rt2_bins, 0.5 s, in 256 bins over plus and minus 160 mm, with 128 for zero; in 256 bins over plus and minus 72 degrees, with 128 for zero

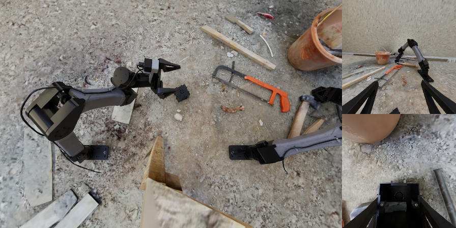R 295 -814 39, 49 -5 -87, -27 -96 -10, 64. L 283 -31 244, -4 -98 21, -100 4 2, 92. Camera 48 -10 714, 20 0 -98, 0 -100 0

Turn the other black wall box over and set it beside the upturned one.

0 120 132 159 128 128 128 154 128 128 128 128 128 128 0
